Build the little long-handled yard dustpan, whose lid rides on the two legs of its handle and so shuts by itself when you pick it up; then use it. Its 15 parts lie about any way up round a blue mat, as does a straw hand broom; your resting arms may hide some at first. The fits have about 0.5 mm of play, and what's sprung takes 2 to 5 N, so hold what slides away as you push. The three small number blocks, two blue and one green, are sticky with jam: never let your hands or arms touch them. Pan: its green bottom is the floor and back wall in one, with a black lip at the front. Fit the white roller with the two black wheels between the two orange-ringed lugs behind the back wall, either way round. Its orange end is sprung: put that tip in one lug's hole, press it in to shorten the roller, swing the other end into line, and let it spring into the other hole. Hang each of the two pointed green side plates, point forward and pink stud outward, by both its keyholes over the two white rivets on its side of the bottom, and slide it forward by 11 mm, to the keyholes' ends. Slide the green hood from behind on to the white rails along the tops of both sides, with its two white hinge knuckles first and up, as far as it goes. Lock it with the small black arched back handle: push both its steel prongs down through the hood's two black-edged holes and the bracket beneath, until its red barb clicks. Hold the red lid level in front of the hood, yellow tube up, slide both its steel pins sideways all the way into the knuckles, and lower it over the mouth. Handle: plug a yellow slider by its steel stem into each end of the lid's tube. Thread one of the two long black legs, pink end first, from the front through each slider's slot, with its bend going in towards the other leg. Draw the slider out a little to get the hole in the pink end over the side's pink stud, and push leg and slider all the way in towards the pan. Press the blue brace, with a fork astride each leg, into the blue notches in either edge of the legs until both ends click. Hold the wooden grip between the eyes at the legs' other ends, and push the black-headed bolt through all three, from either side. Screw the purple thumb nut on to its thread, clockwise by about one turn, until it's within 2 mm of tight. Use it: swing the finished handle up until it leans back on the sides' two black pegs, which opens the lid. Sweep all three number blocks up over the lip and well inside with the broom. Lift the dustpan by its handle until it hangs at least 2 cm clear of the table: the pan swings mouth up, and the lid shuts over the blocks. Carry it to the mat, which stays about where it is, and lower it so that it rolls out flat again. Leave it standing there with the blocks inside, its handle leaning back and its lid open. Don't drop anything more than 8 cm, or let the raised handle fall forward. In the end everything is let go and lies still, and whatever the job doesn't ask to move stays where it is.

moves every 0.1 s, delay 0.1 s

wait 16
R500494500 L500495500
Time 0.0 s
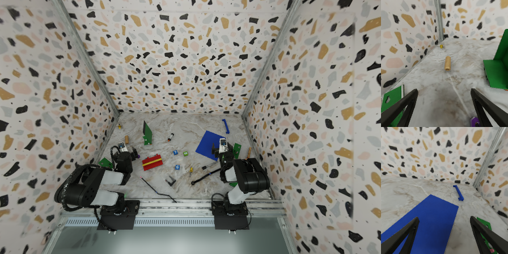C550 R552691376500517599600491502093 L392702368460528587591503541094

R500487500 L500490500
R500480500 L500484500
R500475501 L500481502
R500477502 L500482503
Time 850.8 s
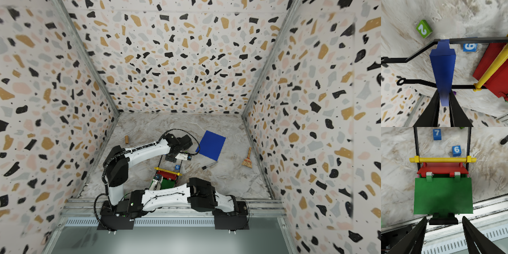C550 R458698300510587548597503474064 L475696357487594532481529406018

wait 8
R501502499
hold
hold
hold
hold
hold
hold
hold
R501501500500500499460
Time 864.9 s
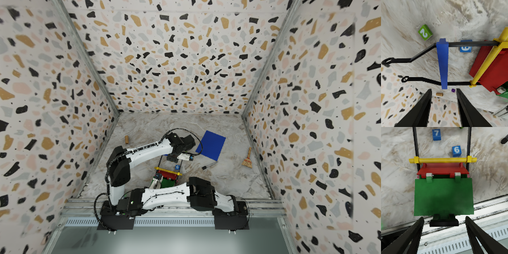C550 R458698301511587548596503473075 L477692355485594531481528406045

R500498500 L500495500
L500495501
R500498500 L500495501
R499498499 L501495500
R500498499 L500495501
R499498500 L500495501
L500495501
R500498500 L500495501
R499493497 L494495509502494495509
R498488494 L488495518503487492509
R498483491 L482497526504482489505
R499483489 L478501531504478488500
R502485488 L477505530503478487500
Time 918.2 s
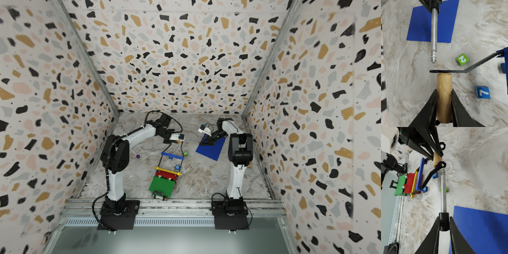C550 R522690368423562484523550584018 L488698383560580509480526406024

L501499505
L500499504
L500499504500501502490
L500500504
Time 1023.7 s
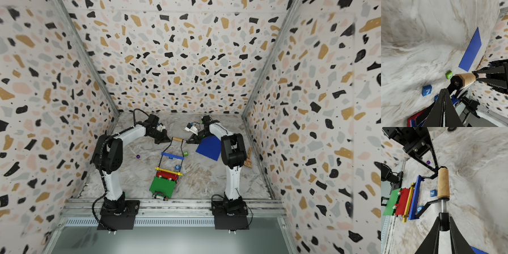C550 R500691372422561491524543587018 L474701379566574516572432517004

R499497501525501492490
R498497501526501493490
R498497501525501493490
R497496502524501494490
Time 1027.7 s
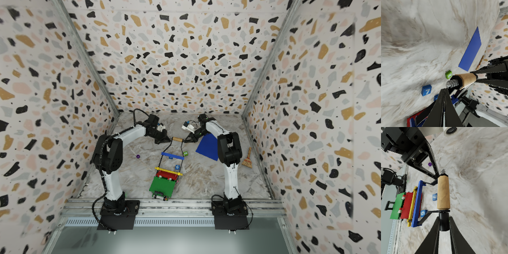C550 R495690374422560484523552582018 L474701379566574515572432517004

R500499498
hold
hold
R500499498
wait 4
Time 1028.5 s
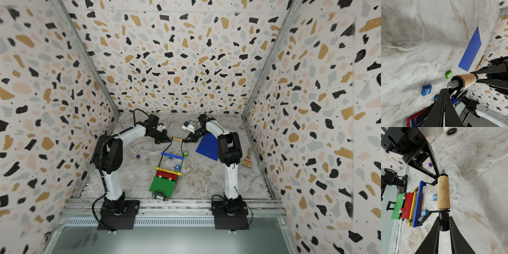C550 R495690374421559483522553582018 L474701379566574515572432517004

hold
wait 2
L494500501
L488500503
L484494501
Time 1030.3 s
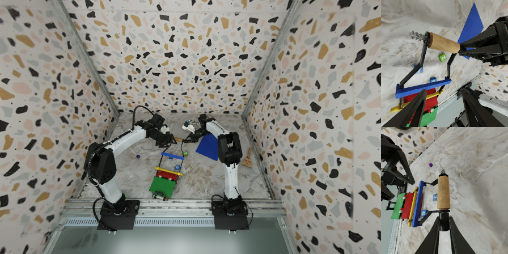C550 R495690374421559483522553582018 L480688362558580511580441506064

L508484466505498511500
L506484467505497511500
L502489465505497511500
L499495463503497512500
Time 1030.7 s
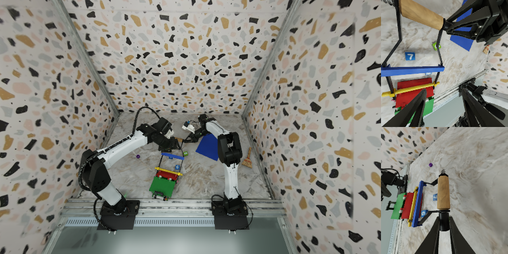C550 R495690374421559483522553582018 L485682349552584512585447500064

L496499462503497513500
L492503461503496514500
L489506461503496514500
L487507463504496514500
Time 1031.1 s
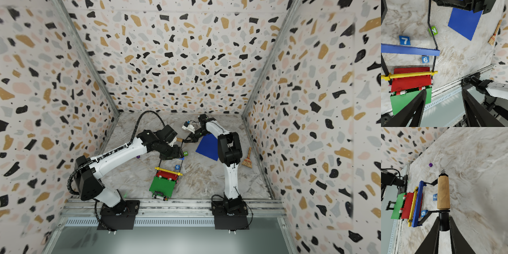C550 R495690374421559483522553582018 L487679337547588513588454495064

L484509464504496514500
L481511464505496514500
L479512465505495514500
L476514467506496514500
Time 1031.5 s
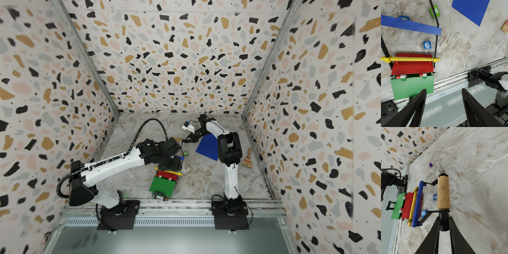C550 R495690374421559483522553582018 L485681320537592513593464491064

L474515469507496514500
L472516471508496514500
L469516473509496514500
L466516475511496513500
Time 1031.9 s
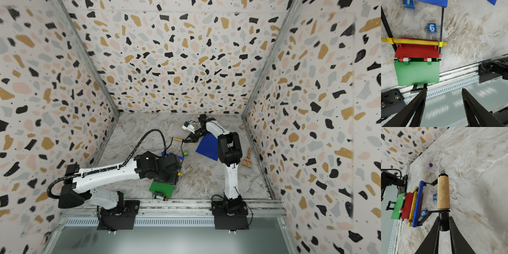C550 R495690374421559483522553582018 L480684307527595516596475486064

L466516479512496513500
L472511490510495510500
L474509496511495509500
L475509499511496508500
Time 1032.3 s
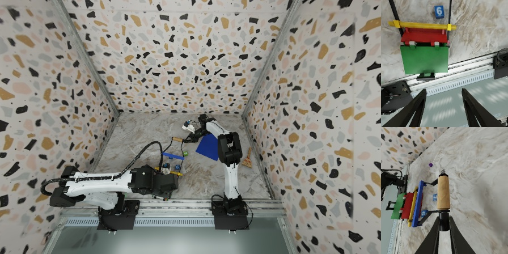C550 R495690374421559483522553582018 L473687297520596520597483481064

L474509498511497508500
L477507499511498507500
L480506503510497506500
L481506504510497506500
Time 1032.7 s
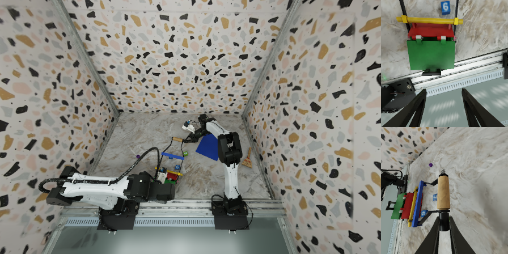C550 R495690374421559483522553582018 L468689293517595526597489480064

L482505506510497505500
L482505506510497505500
L482504506509498505500
L482504506509498505500
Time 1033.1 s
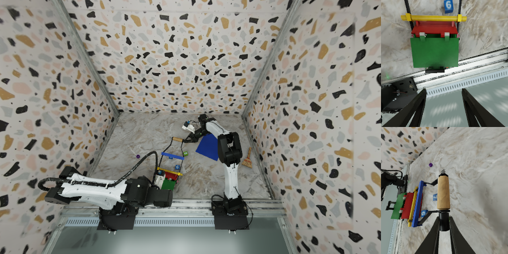C550 R495690374421559483522553582018 L465690292515595529597491479064

L485504508509498505500
L487503509508497505500
L489502511507497504500
L490502510507497504500
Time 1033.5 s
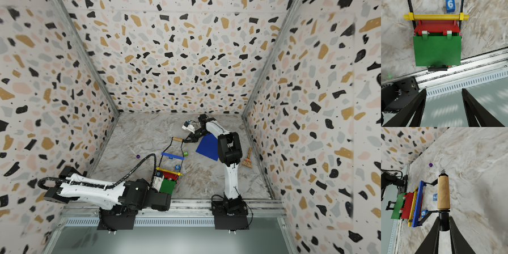C550 R495690374421559483522553582018 L463691291515594531597492478064

L490502510507498504500
L490502510507498504500
L490502510507498504500
L490503510507498504500
L490503510507498504500
L490503510506498504500
L490502510506498504500
L490502510506498504500
L490502510506498504500
L490502510506498504500
L490502510506498504500
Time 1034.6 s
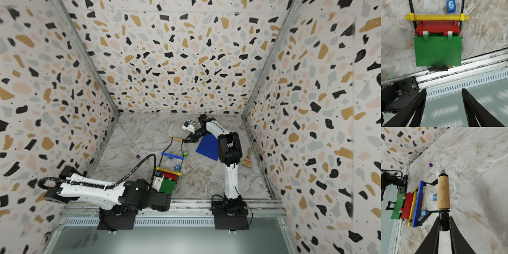C550 R495690374421559483522553582018 L463691291514594532597492479064

L492502509506498504500
L494501506504498502500
L497500504503499501500
L498501502
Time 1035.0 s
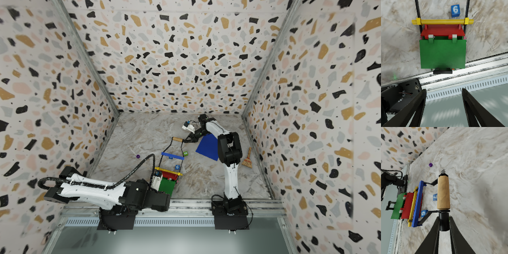C550 R495690374421559483522553582018 L461691293512593535598495479064

L499500502
hold
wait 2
L499506503
L499511506
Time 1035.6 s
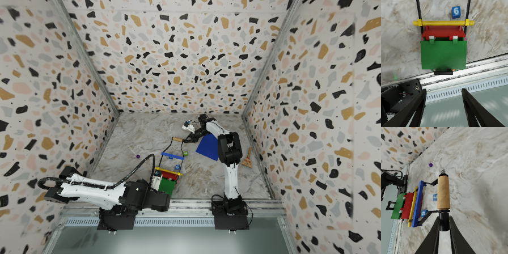C550 R495690374421559483522553582018 L461691294511592536598496480064

L500515508
L504515509499500499500
L507514509
L508513507499502498500
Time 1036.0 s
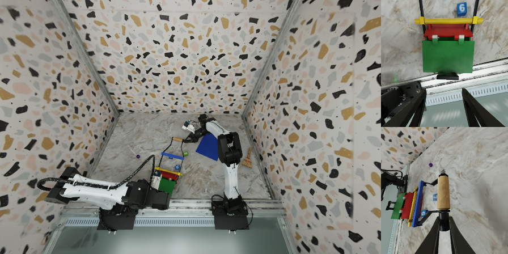C550 R495690374421559483522553582018 L459696296509592537598498481064

L508513504499503498500
L507509502499503498500
L507508502
L507508502
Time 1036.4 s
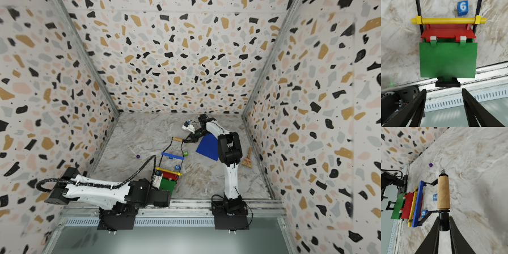C550 R495690374421559483522553582018 L459699298510592537598498481064

L506509503
L506510503
L506509503
L506507501
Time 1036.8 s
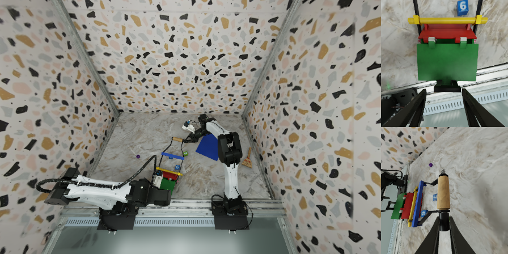C550 R495690374421559483522553582018 L460701299510592537598497481064

L505505500
L505504500
L504504500
L503504500
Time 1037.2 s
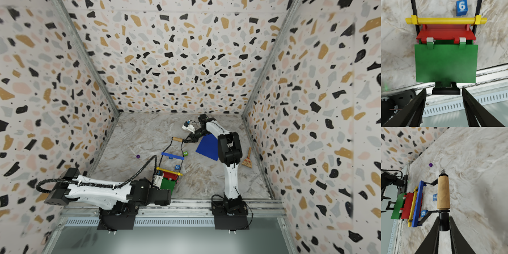C550 R495690374421559483522553582018 L461702299511592537598496480064

L503504500
L503504499
L503504499
L503504499
L503504499
L503504499
L502503499
L502502499
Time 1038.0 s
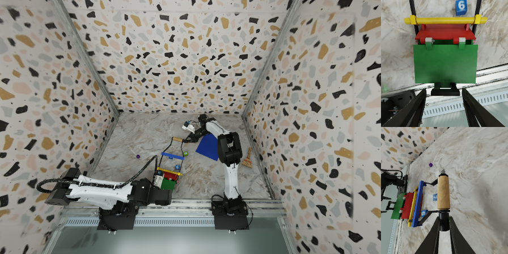C550 R495690374421559483522553582018 L461702299511592537598496480064

hold
hold
hold
L500501499499500500460
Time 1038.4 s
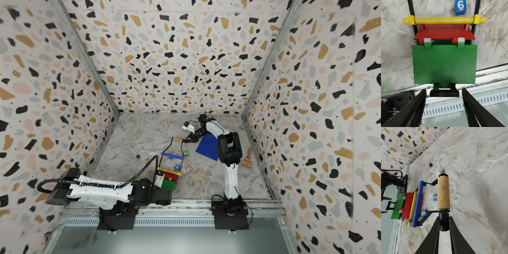C550 R495690374421559483522553582018 L461703299511592537598496479064

L500500499499500500460
L500500499499500500460
L500500499499500500460
L500500499499500500460
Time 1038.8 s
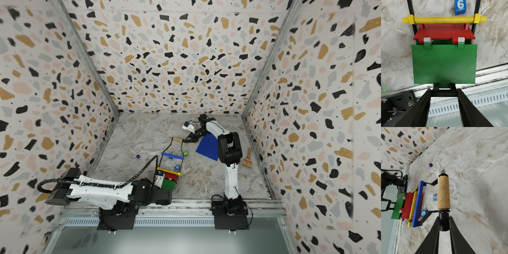C550 R495690374421559483522553582018 L461703299511592537598496479047

hold
R499500501501499500490 L501500500500499500490
L503499500500498500490
R499500502502498500490 L506499500500497500490
R500500503503497500490 L509498499500496500490
R500500504504496499490 L513498498500495500490
R500501504505496499490 L516498497500494498490
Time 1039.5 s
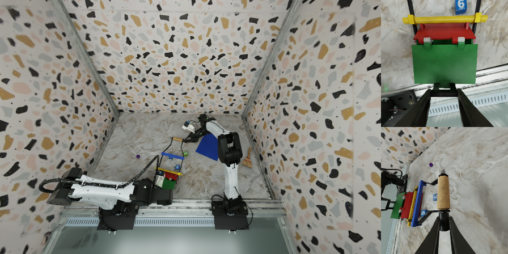C550 R495689374421559483521551583018 L462703299509593537598499480047

R500503505505495499490 L520498497500493497490
R500504505505495499490 L522499497500492496490
R500504506505495499490 L524499497501492495490
R500507506504494499490 L524499496501492495490
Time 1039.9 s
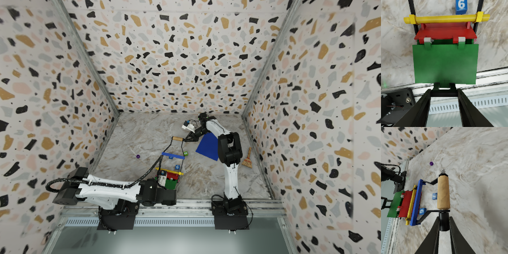C550 R496688374422561484518546587018 L465702299505593537599501485047

R500509506504494499490 L524499496501492495490
R499511507504494499490 L526498496500492495490
R499512506504494499490 L526498496500492495490
R499512507504495499490 L525498496500492495490
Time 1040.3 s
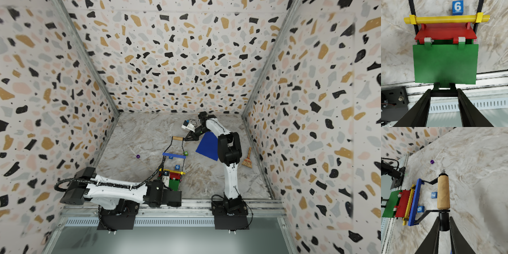C550 R496687375424563484513540591018 L469702298503593538600501490047

R499512507503495499490 L524499496500493496490
R500512507503495499490 L523498496500493496490
R499512507503495499490 L522498496501493496490
R499512506502495500490 L520499496501493496490
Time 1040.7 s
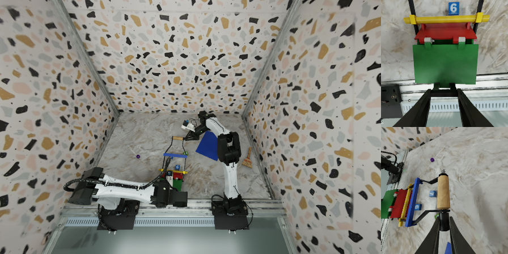C550 R497688375425564483509534593018 L474702298501593538600501496047

R499511505501496500490 L517499496500495496490
R499512505501497500490 L516499497500495496490
R498512505501497500490 L517499497500495496490
R498512505 L516500497500496496490
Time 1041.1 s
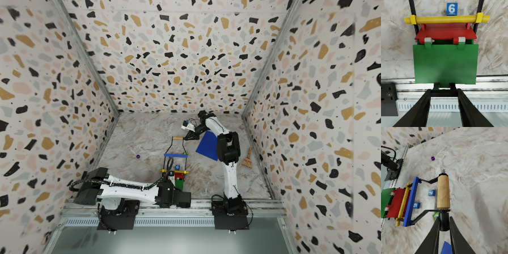C550 R497688376426565483505531595018 L477702297500592538600501499047

R499512505500498500490 L516500497500496496490
R499512505500498500490 L515501497501496496490
R498512505 L515500497501496496490
R498512504 L513500497501497496490
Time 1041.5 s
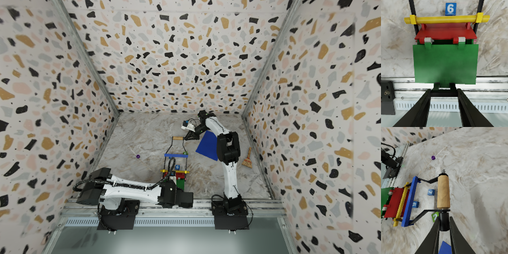C550 R497688376426566483503528596018 L478702297499592538600501501047

R498512504 L511501498500497496490
R499512504 L511501497500498496490
R498512504 L511501497500498496490
R498512504 L511501497500498496490
R498512504 L511501497500498496490
R498512504 L511501498500497496490
R498512504 L510501498500498496490
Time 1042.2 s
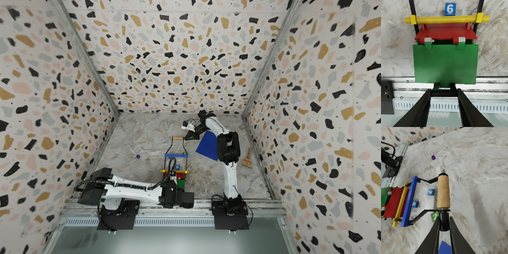C550 R498688376426566483503527596018 L479702297499592538600501502047

R498512504497500499490 L510501498500498496490
R499512504497500499490 L510501498500498496490
R499512504497500499490 L510501498500498496490
R498512504 L510501498500498496490
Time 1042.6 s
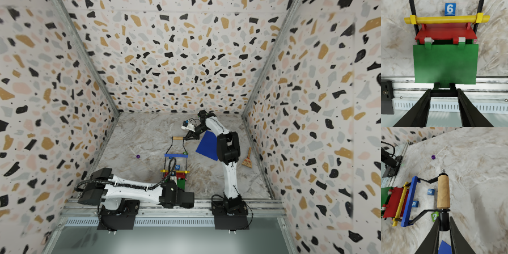C550 R498688376427566483503527596018 L479702297499592538600501502047

R498512504 L510500498500498496490
R498512504497500500490 L509501498500498497490
R498512504497500500490 L508500498500498497490
R498512504497500500490 L508500498500498497490
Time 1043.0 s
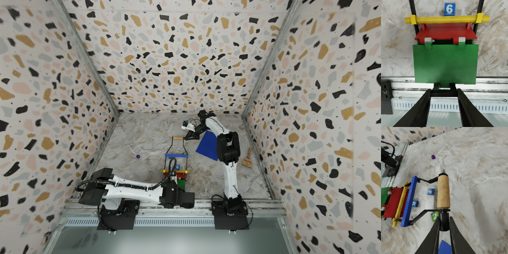C550 R498688376427566483503527596018 L480702297499592538600500503047

R498512504497500500490 L507500498500499497490
R498512504497500500490 L507500498500499497490
R498512504497500500490 L507501498500499497490
R498510503 L507500498500499497490
